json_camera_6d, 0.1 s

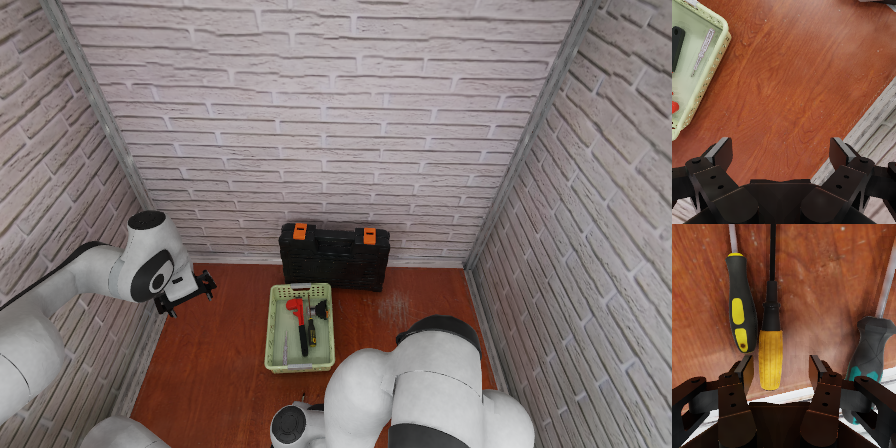R -98 623 957, -1 68 73, 97 20 -17, 49. L -382 216 950, -2 69 72, -83 39 -40, 85. Camera 1157, 1 -69 -73
{"right": {"position": [-0.098, 0.623, 0.957], "rotation": [0.259, -0.705, 0.660, 0.966, 0.197, -0.169], "gripper": 0.049}, "left": {"position": [-0.382, 0.216, 0.950], "rotation": [0.558, 0.608, -0.565, -0.830, 0.394, -0.395], "gripper": 0.085}}

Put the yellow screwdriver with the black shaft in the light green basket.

{"right": {"position": [-0.106, 0.630, 0.961], "rotation": [0.266, -0.697, 0.666, 0.964, 0.199, -0.176], "gripper": 0.049}, "left": {"position": [-0.381, 0.216, 0.950], "rotation": [0.557, 0.607, -0.566, -0.830, 0.393, -0.396], "gripper": 0.085}}
